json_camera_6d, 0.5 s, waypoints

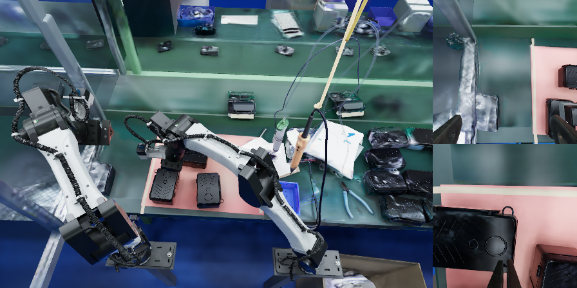R -164 79 912, -32 52 80, 5 -83 56, 4. L -356 -36 772, 3 -6 100, 100 4 -3, 94. Camera 891, 1 -56 -83
{"right": {"position": [-0.164, 0.079, 0.912], "rotation": [-0.948, -0.213, -0.238, 0.046, -0.829, 0.557], "gripper": 0.004}, "left": {"position": [-0.356, -0.036, 0.772], "rotation": [0.042, -0.997, -0.062, 0.999, 0.044, -0.030], "gripper": 0.094}}

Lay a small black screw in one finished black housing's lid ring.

{"right": {"position": [-0.168, 0.081, 0.903], "rotation": [-0.945, -0.220, -0.242, 0.050, -0.828, 0.559], "gripper": 0.000}, "left": {"position": [-0.356, -0.036, 0.772], "rotation": [0.042, -0.997, -0.062, 0.999, 0.044, -0.031], "gripper": 0.094}}
